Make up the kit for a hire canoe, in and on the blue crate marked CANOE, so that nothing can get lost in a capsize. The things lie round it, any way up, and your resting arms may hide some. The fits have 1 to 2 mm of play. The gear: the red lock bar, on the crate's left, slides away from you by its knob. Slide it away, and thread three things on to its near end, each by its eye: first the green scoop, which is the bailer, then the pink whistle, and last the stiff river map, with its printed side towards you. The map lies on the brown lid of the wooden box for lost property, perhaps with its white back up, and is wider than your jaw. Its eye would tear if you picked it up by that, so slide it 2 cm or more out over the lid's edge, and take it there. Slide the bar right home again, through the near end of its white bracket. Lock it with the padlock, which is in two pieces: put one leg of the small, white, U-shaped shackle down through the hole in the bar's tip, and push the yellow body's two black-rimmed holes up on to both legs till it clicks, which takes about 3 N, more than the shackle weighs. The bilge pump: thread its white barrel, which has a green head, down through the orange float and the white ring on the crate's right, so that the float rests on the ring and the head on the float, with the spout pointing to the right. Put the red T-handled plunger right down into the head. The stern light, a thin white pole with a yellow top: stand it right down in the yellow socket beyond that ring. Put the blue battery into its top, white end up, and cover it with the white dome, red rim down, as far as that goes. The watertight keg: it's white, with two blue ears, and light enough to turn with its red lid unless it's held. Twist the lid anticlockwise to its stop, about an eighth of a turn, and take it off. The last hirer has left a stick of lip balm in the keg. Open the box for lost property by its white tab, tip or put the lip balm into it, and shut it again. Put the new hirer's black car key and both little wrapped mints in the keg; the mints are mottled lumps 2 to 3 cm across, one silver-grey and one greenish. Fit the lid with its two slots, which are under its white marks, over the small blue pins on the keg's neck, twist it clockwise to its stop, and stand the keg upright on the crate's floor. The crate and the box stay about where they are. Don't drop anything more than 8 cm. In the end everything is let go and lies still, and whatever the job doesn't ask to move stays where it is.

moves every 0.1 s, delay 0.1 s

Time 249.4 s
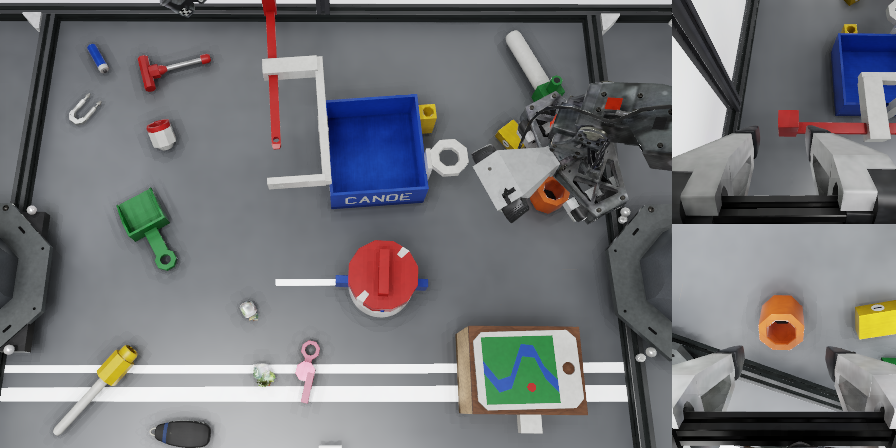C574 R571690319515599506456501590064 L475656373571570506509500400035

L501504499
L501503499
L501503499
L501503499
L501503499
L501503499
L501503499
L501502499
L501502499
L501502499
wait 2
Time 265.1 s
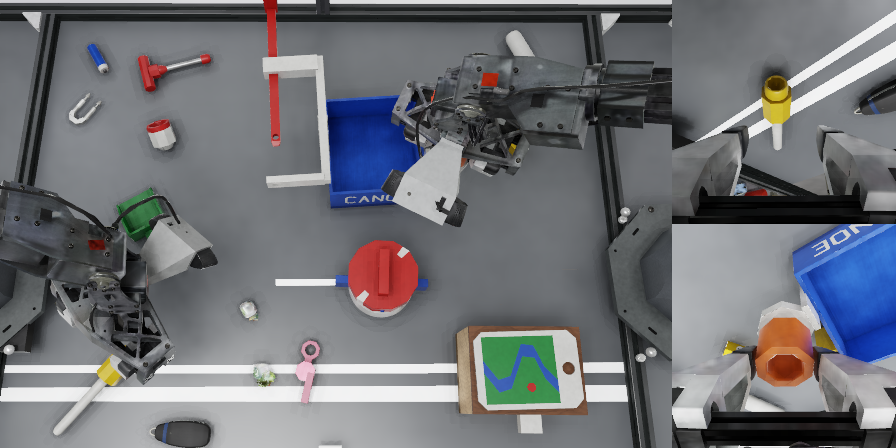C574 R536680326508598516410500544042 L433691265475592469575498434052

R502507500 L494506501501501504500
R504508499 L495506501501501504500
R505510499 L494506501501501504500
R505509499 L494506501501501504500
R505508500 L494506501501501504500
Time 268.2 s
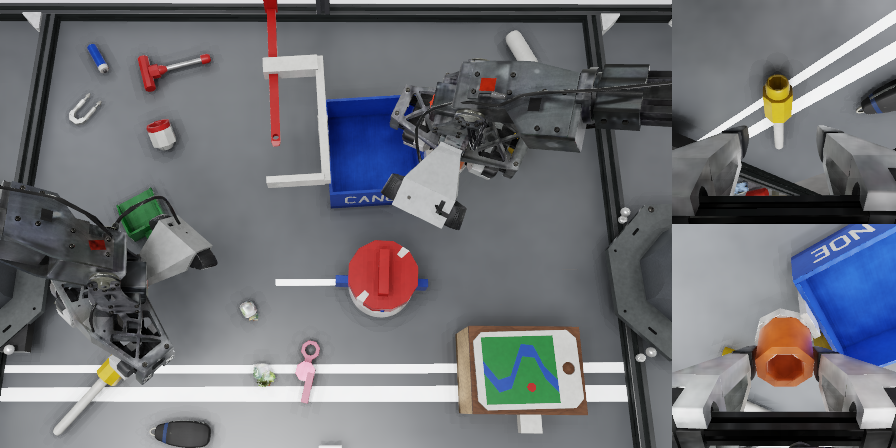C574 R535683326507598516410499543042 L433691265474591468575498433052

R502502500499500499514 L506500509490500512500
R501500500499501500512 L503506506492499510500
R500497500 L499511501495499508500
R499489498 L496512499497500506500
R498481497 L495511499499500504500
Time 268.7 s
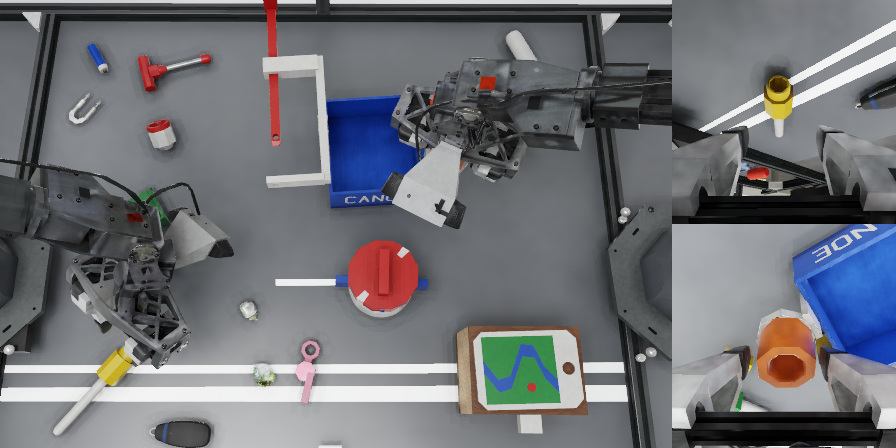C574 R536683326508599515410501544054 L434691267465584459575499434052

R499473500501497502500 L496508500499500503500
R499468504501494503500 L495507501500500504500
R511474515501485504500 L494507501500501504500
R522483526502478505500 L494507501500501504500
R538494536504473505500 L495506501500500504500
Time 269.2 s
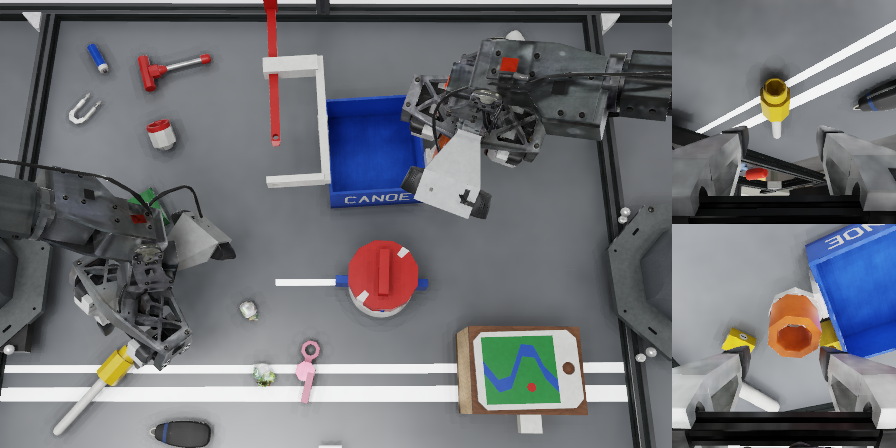C574 R540675328506599515405501531054 L435692266466584458575498434052

R547502539505469504500 L494507501500500504500
R551507536507467503500 L494507501500501504500
R554510533509468502500 L494506501500500504500
R553515528509473501500 L494506501500500504500
R552520526509478500500 L494506501500500504500
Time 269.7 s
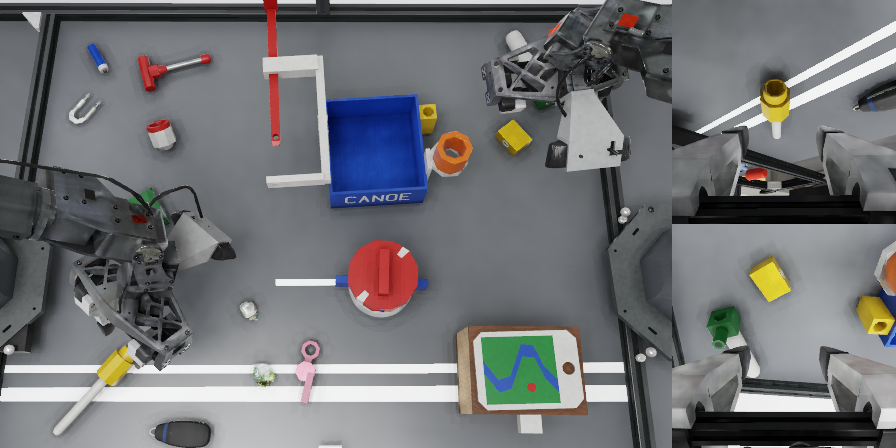C574 R562678343493597523402498481054 L435692266466584458575498434052

R543525522507485499500 L494506501500500504500
R535527520505490499500 L494506501500500504500
R519524514503494500500 L494506501500500504500
R509522509 L495505501500501503500
R502516504 L497503501
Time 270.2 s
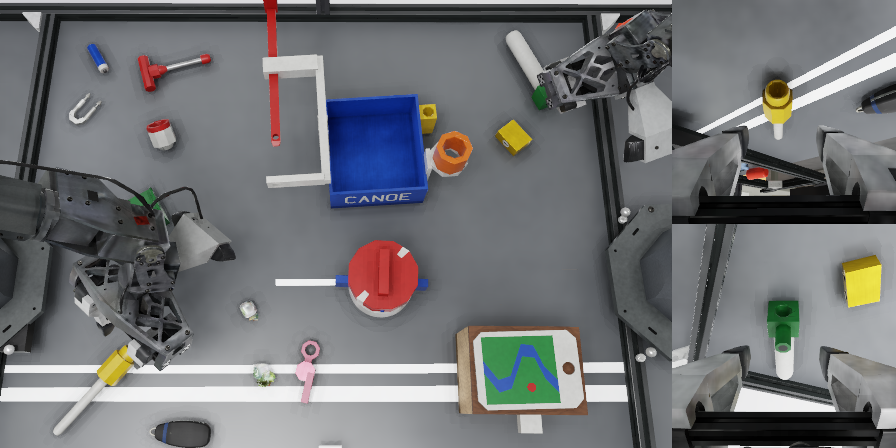C574 R578688352489595529408501462054 L434693266464583458575499434052

R500510502 L498502501
R500506501 L498501501
R500503500 L498501501
R500502500 L498501501
R500503500
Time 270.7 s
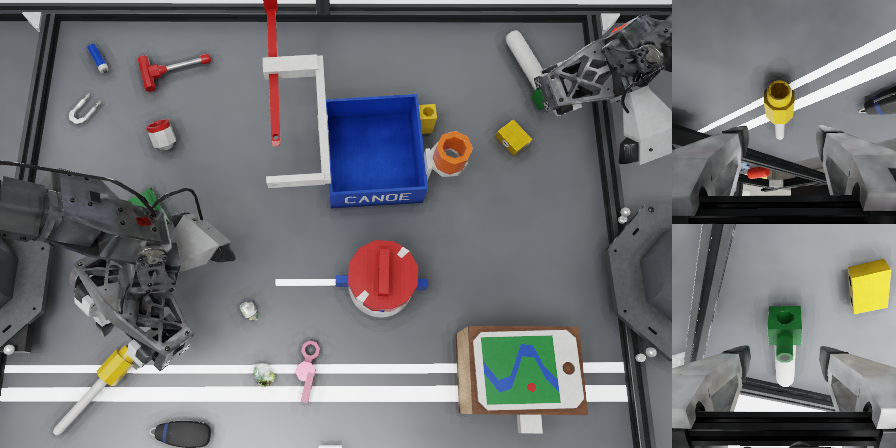C574 R578691353488595529408500461054 L434693266463583458575500434052

R500503500
R500502500
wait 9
L500501499
L499502498
L497505497
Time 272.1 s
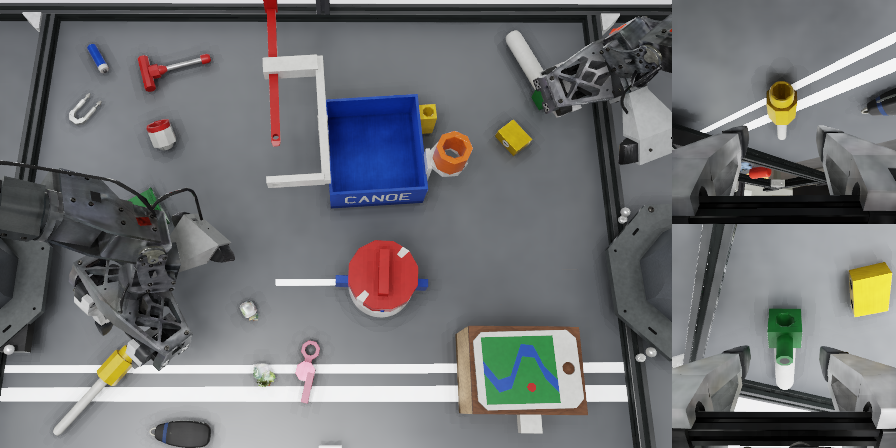C574 R578692353488595529408501461054 L433693267463583459575500434052

L497506496
L497506496499500501500
L496506495
L496507494
L496507494
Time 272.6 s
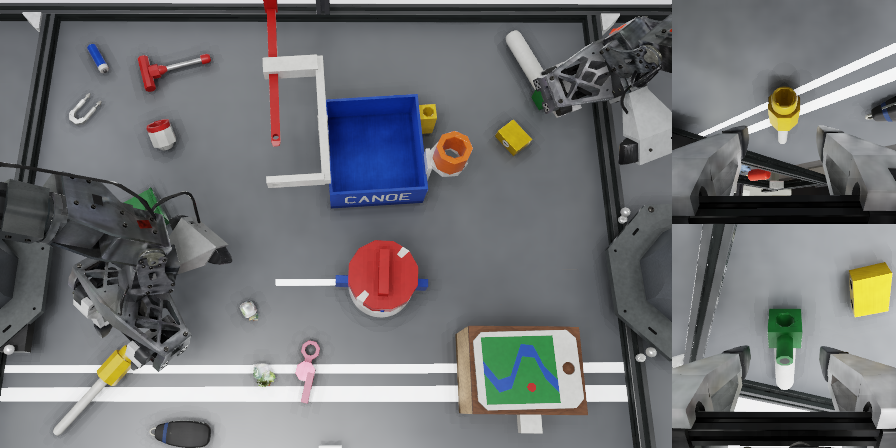C574 R578692353488595529408501461054 L432696266462582458576501434052

L496507494
L496506494
L496506494
L496507495
L495507495
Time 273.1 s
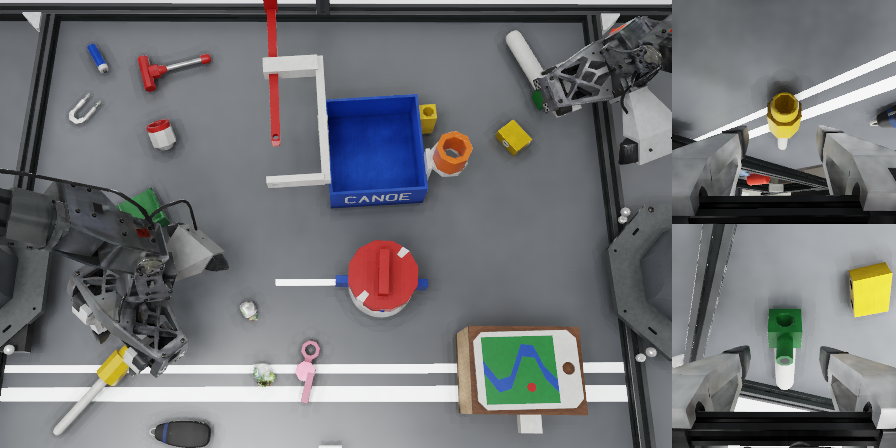C574 R578692353488595529408501461054 L431699264462582457576501435052

L496507494
L496507494
L496507494
L496507495
L496507494
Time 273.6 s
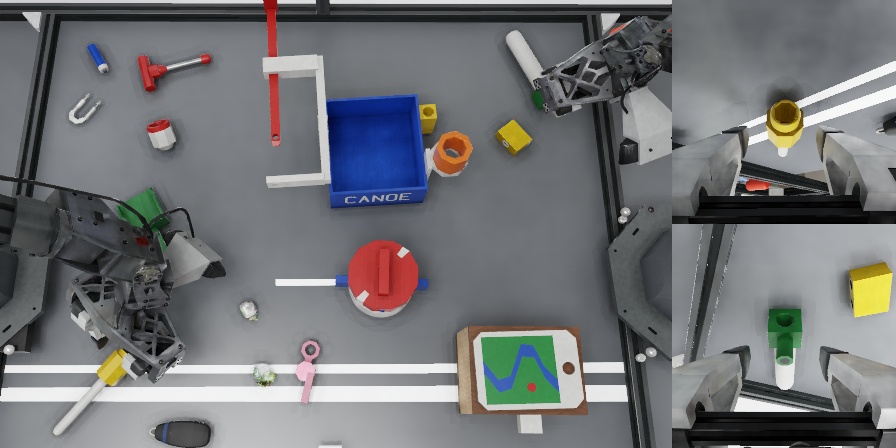C574 R578692353488595529408501461054 L429702263462582457576501434052

L496507494
L496506494
L496505495
L496505496
L497503497
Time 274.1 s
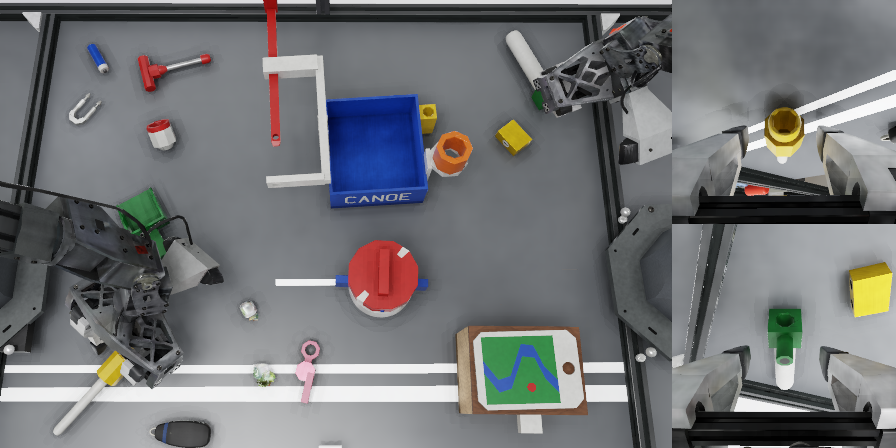C574 R578692353488595529408501461054 L428704262462582457576501434052

L498502497
L498500497499501500460
L498500498499501501460
L499500498500501501462
L499500498500501500473
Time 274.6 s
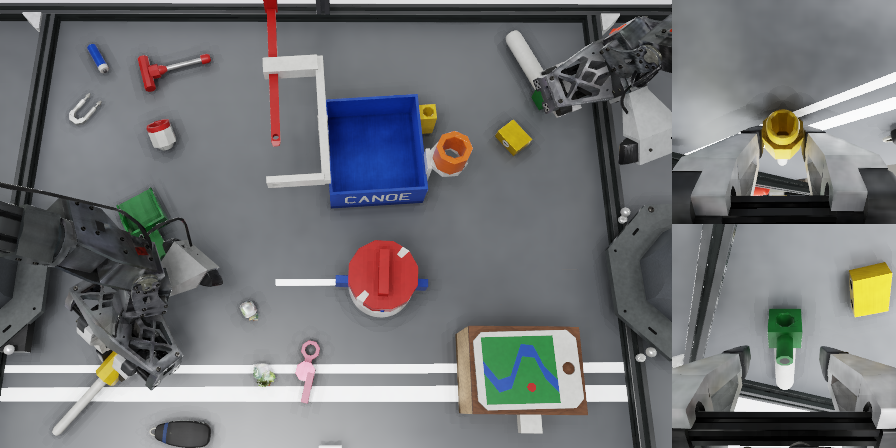C574 R578692353488595529408501461054 L428705261462582457575500434028

L500500498500501500473
L499500498500501500473
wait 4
L500498499
L500496499
L501486499
L502478500
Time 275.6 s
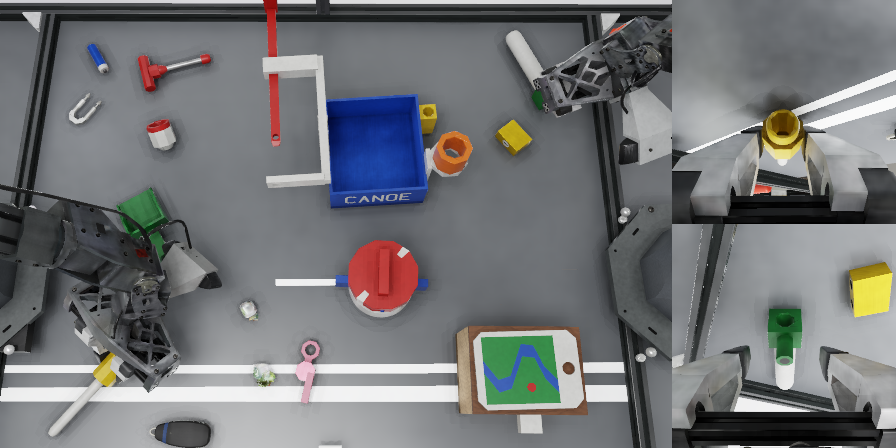C574 R578692353488595529408501461054 L427704261460581457575501433028

L513470502501500496490
L522467505501501494490
L540469510503502490490
L554472514504502488490
L565474520506502485490
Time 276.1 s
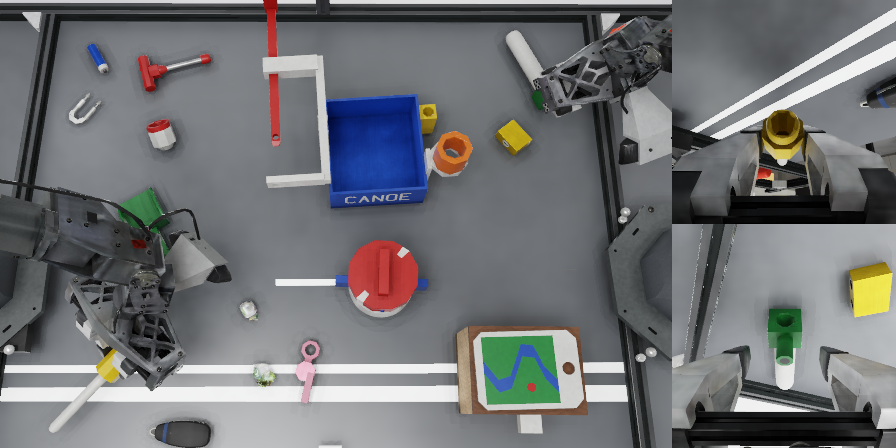C574 R578692353488595529408501461054 L434693262464584460572498431028

L569475523506502485490
L569475526507502485490
L569473529508501485490
L567470531509500485490
L565468533509500484490
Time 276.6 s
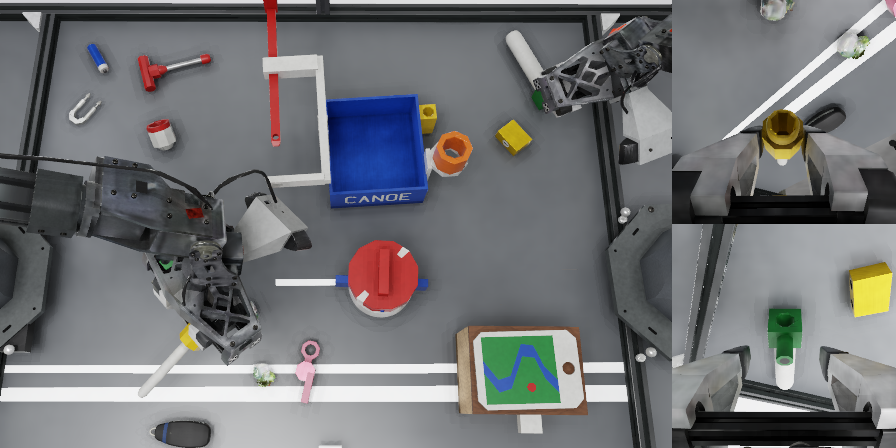C574 R578692353488595529408501461054 L462683272480593470567491427028

L563464535510499484490
L562461537510499484490
L559458540511498484490
L556457542512497484490
L553460546513496483490
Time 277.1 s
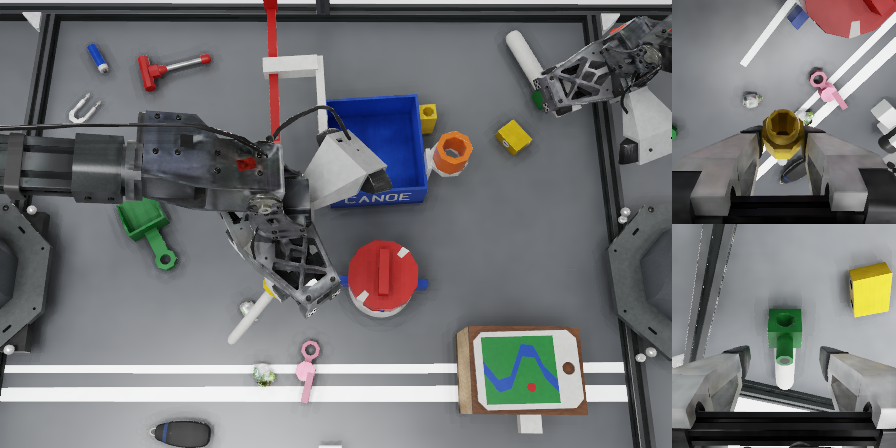C574 R578692353488595529408501461054 L487670286500599484564488424028

L551464549514496482490
L550474556515496480490
L549481561517496479490
L547485566519497478490
L546484568520499477490
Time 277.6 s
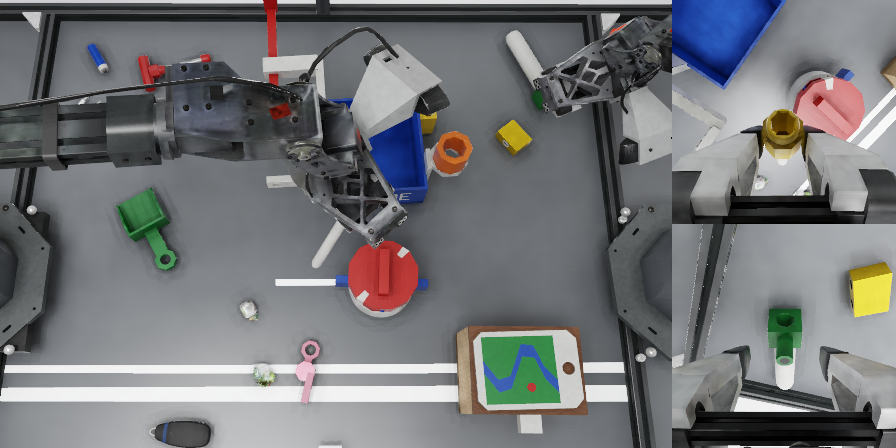C574 R578692353488595529408501461054 L507663306523597506565489425028

L544480570521501477490
L543477571522501477490
L540473569523503477490
L538470567524504478490
L531475555521504481490
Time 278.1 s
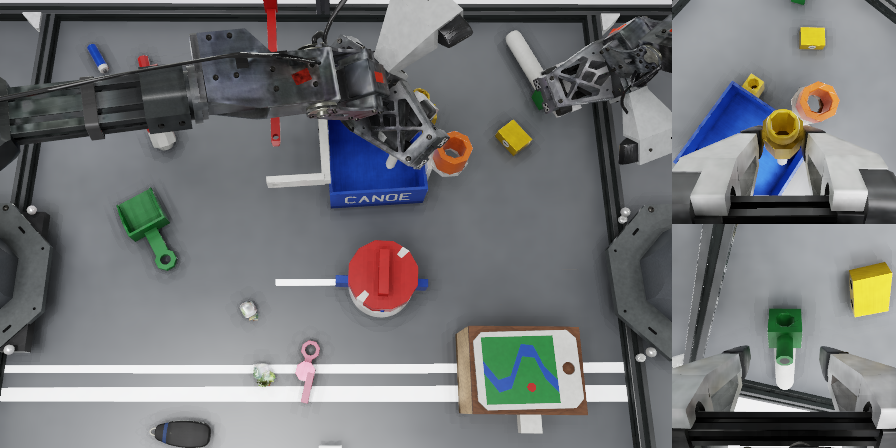C574 R578692353488595529408501461054 L524661334549581532560494420028

L524480545517504484490
L515489528511503489490
L508497516507501493490
L504497508503500495490
L503493506502500496490
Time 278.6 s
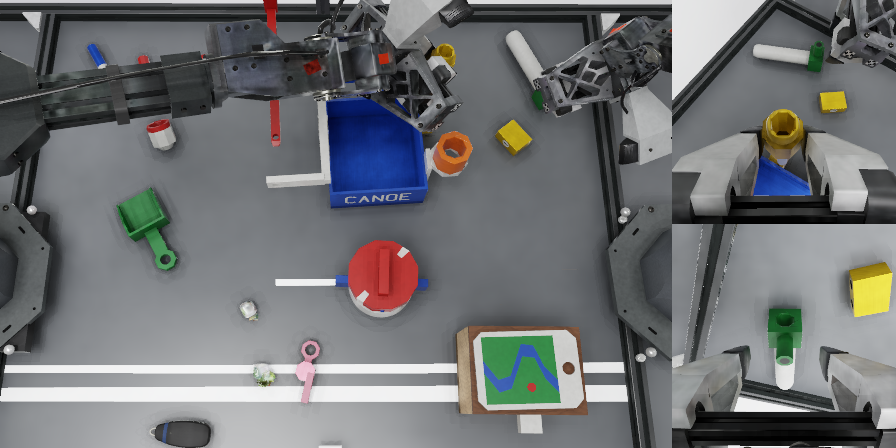C574 R578692353488595529408501461054 L531662346561567542556501417028

L502488505502500496490
L501486505502500496490
L502485505502500496490
L502484505501499496490
L502484505501499496490
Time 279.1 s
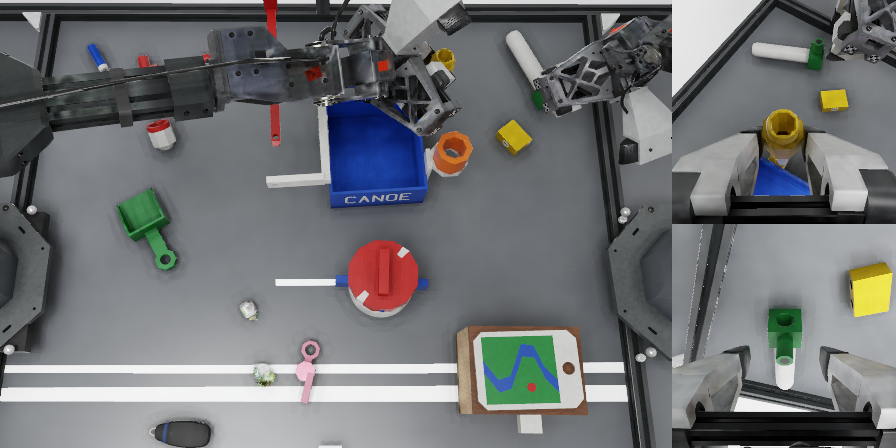C574 R578692353488595529408501461054 L532664346562567542555501417028

L501484506502499496490
L502484506502499496490
L502484505502500496490
L502484505501500496490
L502484505501500497490
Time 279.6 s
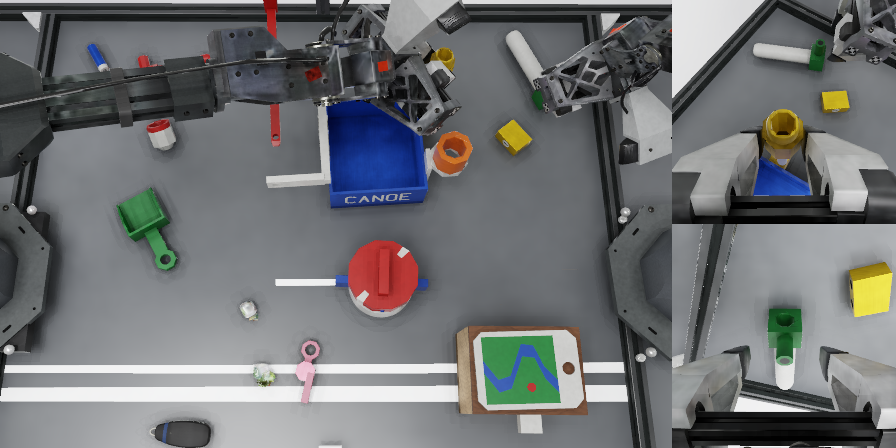C574 R578692353488595529408501461054 L532664347562566542556501417028

L502485504501500497490
L502484505502500496490
L502482506502500496490
L502482505502500496490
L502483505502500496490
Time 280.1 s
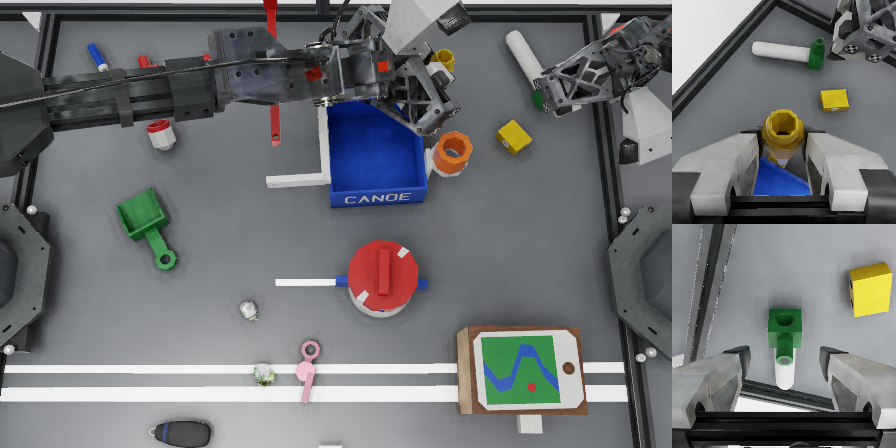C574 R578692353488595529408501461054 L532664346562567542555501417028

L502483505502500496490
L502483505502500496490
L502483505501500496490
L501483505501499497490
L501485505501499497490
L502483505502500496490
L502483505502500496490
L502484505501500497490
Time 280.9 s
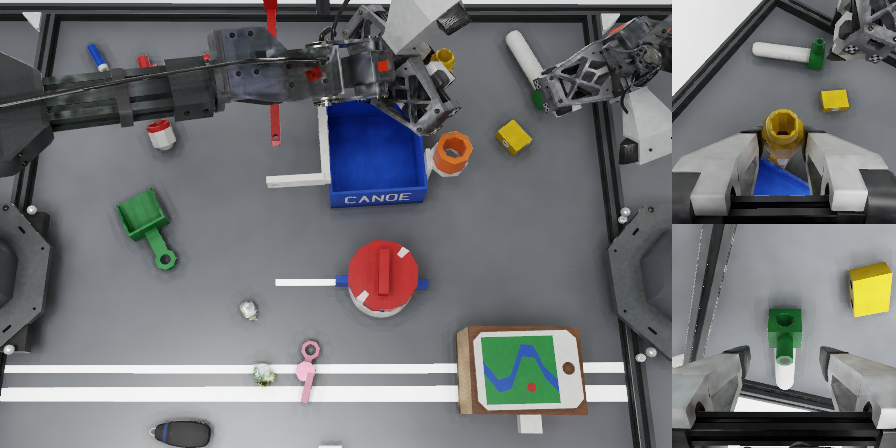C574 R578692353488595529408501461054 L532664347562566542555501417028

L501485505501499497490
L501483505501499496490
L501483505502499496490
L502484505501499497490
L501485504501500497490
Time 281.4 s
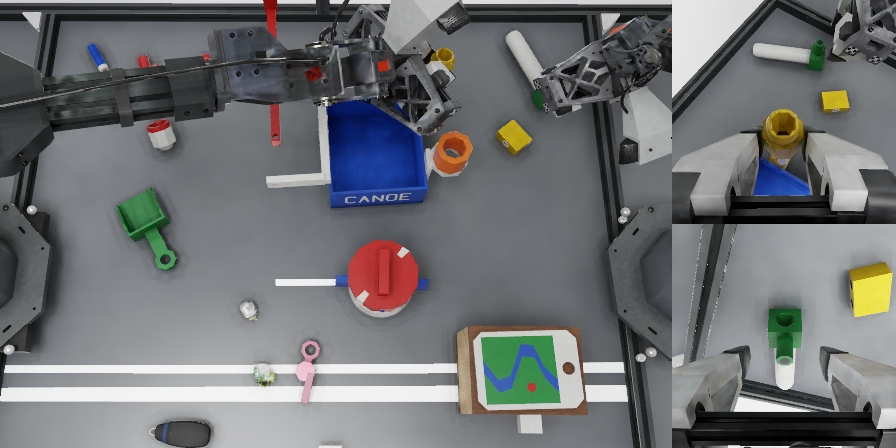C574 R578692353488595529408501461054 L532664347562566542556501417028

L502483504501500496490
L502484504501500496490
L502484505501500497490
L501484505502500497490
L501483505502499497490
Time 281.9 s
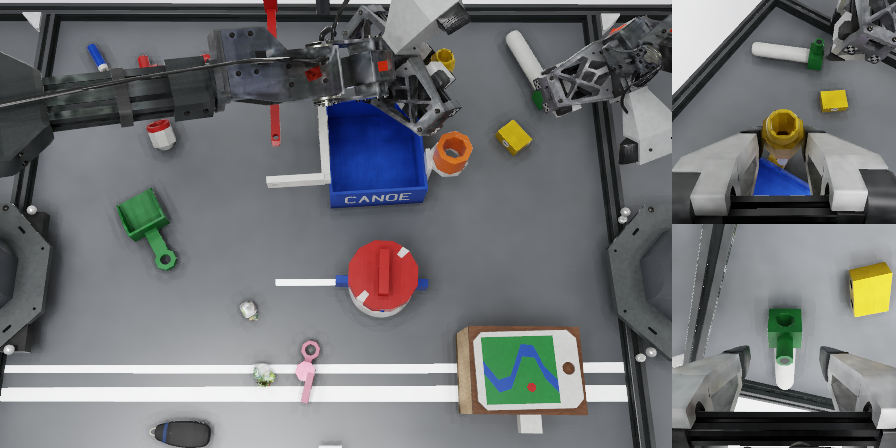C574 R578692353488595529408501461054 L532664347562567542555501417028

L501484505502499497490
L502484504501500496490
L502484504501500496490
L502484504501499496490
L501485504501499497490
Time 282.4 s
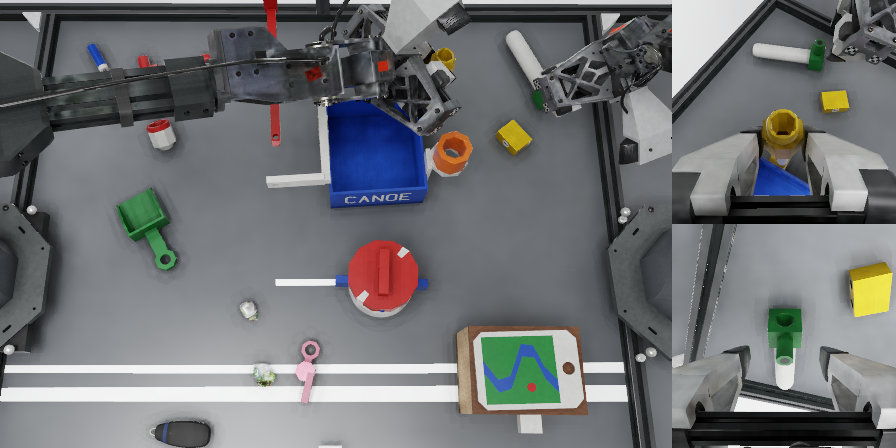C574 R578692353488595529408501461054 L532664347562566542555501417028

L501485504501500497490
L502486504501500497490
L502487504501500497490
L502489505501500496490
L502492505501500496490
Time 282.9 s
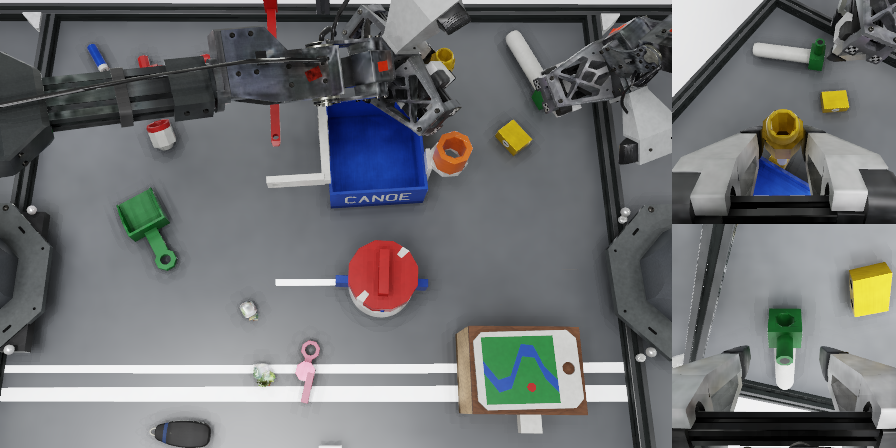C574 R578692353488595529408501461054 L532664347562566542555501417028

L501493506501500497490
L501494505
L500494506
L501493505
L501492505
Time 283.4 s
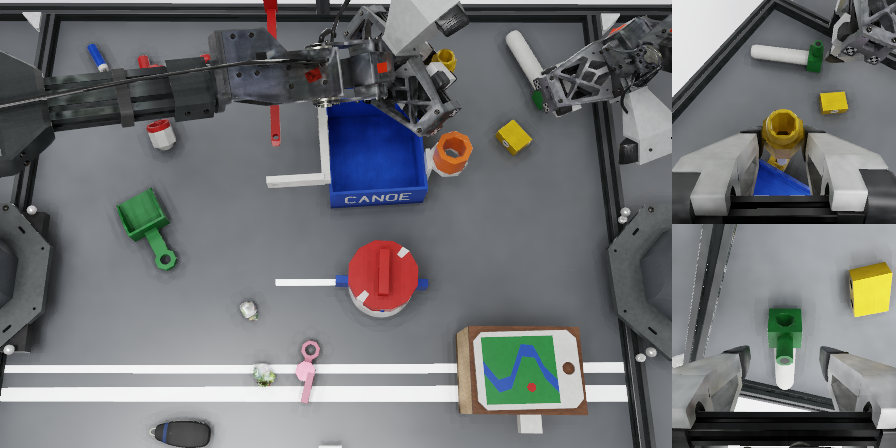C574 R578692353488595529408501461054 L532664347563566542555501416028

L501491505
L500491505
L500491505
L501490505
L501490505
L500491505
L500491505
L501490505
L501490505
L500491505
L500491505
L501490505
L501490505
L500491505
L500491505
L501490505
L501490505
L500491505
L500491505
L501490505
L501490505
L500491505
L500493505
L501493505
L500497505
L500498505
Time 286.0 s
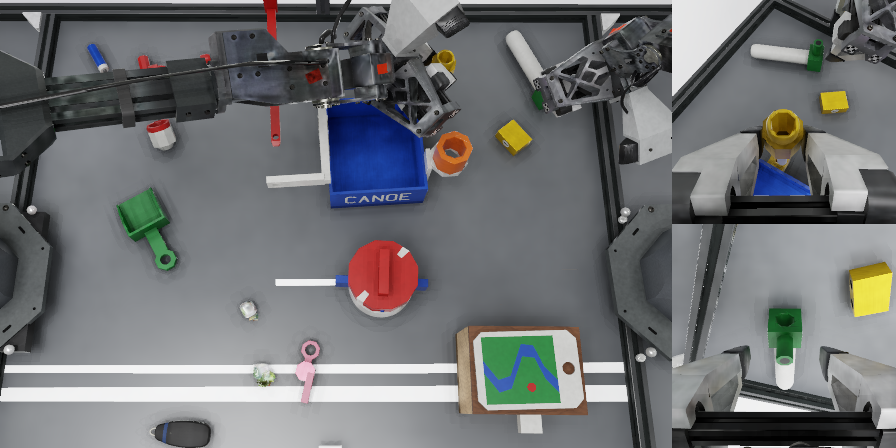C574 R578692353488595529408501461054 L532665347563566542555501416028

L500498505
L501496505
L501496505
L500495504
L500495504
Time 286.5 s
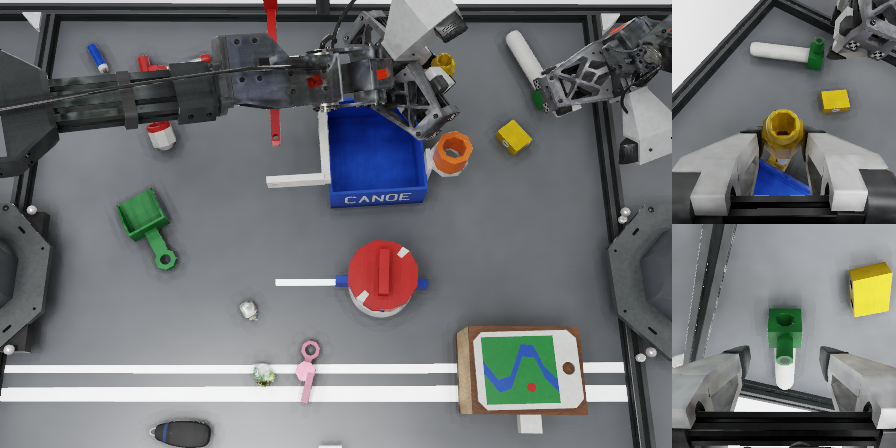C574 R578692353488595529408501461054 L532667347563565542555501416028

L500495504
L500495504
L500495504
L500495504
L500495504
L500495504
L500495504
L500495504
L500495504
L500495503
L500495501
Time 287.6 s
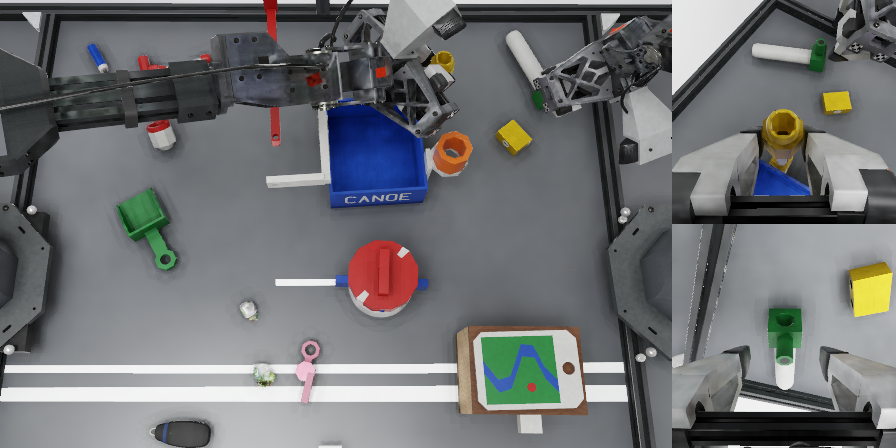C574 R578692353488595529408501461054 L532667348563565542555500417028

L501495500
L500496501
L500496500
L501496500
L500496500
L500496500
L500496500
L500496500
L500496500
L500496500
L500496500
L500497500
L500498500
L500499500
L500500499
L500502499
L500503499
L500504499
